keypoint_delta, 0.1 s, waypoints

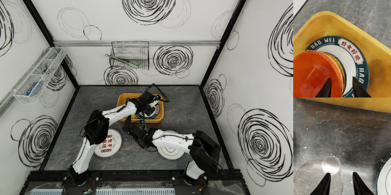R -18 812 336, -12 91 41, 98 6 17, 41. L 32 790 563, 32 80 50, 63 21 -75, 34. Camera 883, 0 76 65, 100 -1 0

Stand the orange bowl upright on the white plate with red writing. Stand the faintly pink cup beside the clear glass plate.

R499500501540503506460498492 L500499500480492525522506475
